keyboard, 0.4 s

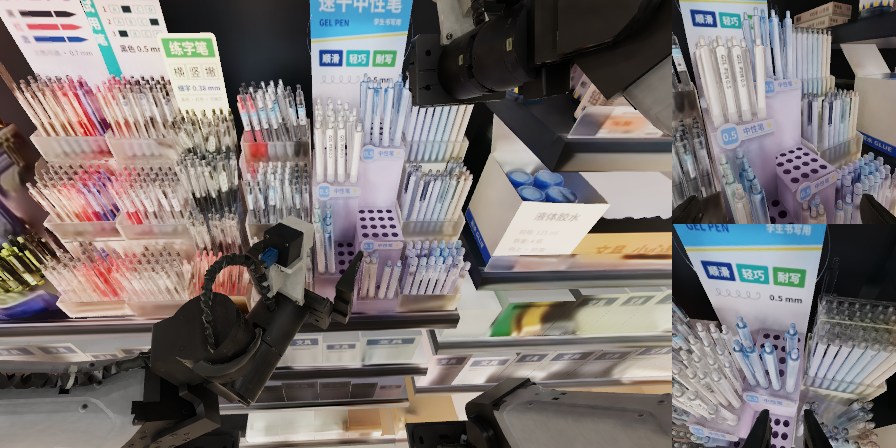R 114 138 406, -18 47 87, 98 -1 20, 22. L -9 305 277, 47 -13 88, 88 3 -47, 93. Camera 544, 1 69 72, 100 -2 0

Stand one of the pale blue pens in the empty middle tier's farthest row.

R> a1 w3 x1 L> d6 f2 i1
